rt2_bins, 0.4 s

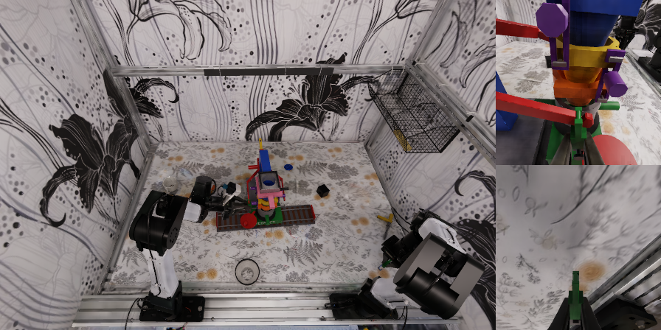R 123 -416 55, -8 13 -99, -87 -50 1, 12. L 323 65 111, 4 -98 -21, -99 -6 8, 12. Camera -129 58 897, 64 0 -77, -1 -100 -1

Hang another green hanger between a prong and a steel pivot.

0 128 128 128 128 128 128 255 128 128 128 128 128 128 255
